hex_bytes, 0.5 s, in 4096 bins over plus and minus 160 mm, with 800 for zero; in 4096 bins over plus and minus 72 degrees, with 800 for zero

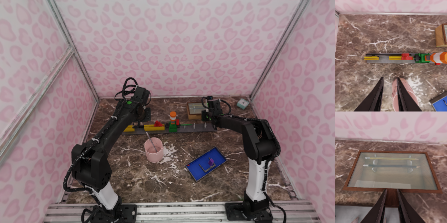R 242 816 651, -4 69 72, 100 0 5, 24. L -138 676 518, -2 87 50, 100 0 4, 28. Camera 883, -1 77 63, 100 1 0

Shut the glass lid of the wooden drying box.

86A7F17D780C8237E865C800800800800800800B3F
